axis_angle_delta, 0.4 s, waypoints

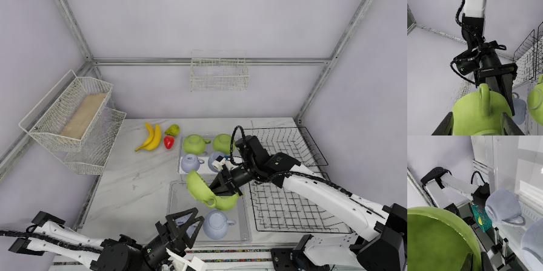R 162 31 255, -31 86 -41, -17 -47 -87, 9. L 72 72 316, 60 -78 18, -14 -32 -94, 45. Camera -55 59 796, 64 -1 -76, -1 -100 1

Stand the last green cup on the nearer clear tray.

right position: -0.4 0.1 2.9; rotation: 0.84 -0.44 0.31 7.8; gripper: 0.0
left position: -0.6 -0.8 1.8; rotation: -0.52 -0.81 0.27 6.4; gripper: 4.5
